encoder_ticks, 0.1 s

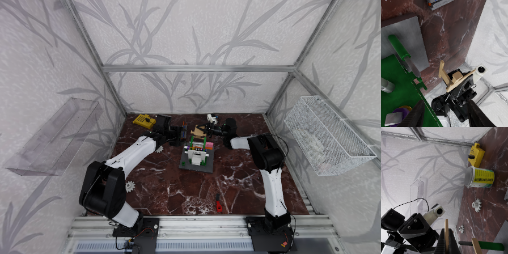R joints 19 134 78 58 -60 86, 476 5 161, 22 98 2, 12 0 -99, 4. L joints -19 94 68 -17 26 -102, 399 86 181, 46 -63 -63, 76 -8 64, 54. Camera -51 61 800, 64 -1 -77, -1 -100 0
2260,3567,2934,2710,1370,3025,4,1833,3123,2821,1850,2347,886,54

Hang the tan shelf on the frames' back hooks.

2257,3614,2907,2785,1310,3085,0,1833,3123,2821,1850,2347,886,55
